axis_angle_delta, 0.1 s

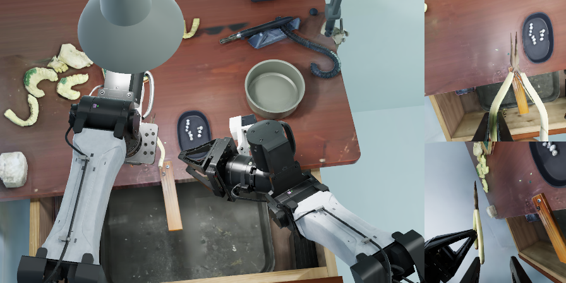R 377 41 135, 41 81 -42, -37 -27 -89, 35. L 407 138 147, 21 -2 -98, -21 -98 -2, 10. Camera 3 42 1119, 38 -4 -92, -11 -99 0

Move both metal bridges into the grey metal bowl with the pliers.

right position: 0.4 0.8 0.7; rotation: 0.57 -0.82 0.00 2.4; gripper: 3.5
left position: 0.1 0.0 -0.1; rotation: -0.48 0.71 -0.51 0.3; gripper: 0.0
